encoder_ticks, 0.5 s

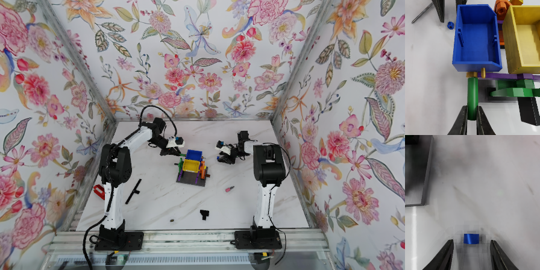R joints 2 123 76 -26 -43 -67, 429 -174 24, 19 69 -70, 97 -26 1, 45. L joints -16 129 106 -62 43 82, 405 71 102, -12 -68 -73, -98 17 0, 12. Camera -120 -61 901, 64 0 -77, -1 -100 0
2068,3452,2914,1750,1556,1288,45,1870,3512,3258,1345,2542,2978,12

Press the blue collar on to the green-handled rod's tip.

2081,3466,2918,1761,1566,1303,45,1870,3512,3258,1345,2542,2978,0
